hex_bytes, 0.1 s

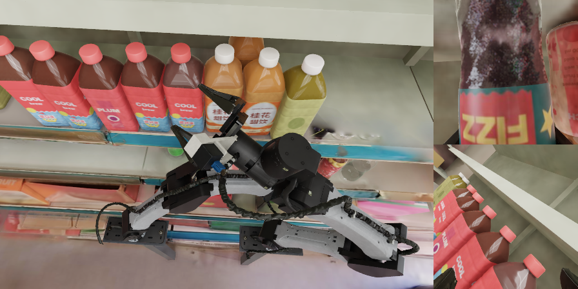R -42 363 271, -79 -30 53, 55 -72 42, 91. L 174 789 391, -4 49 87, -100 -5 -2, 62. Camera 1236, 1 87 49, 100 -1 0

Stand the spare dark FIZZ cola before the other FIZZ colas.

80080080080080080006A7E88058017F97E07FF06D
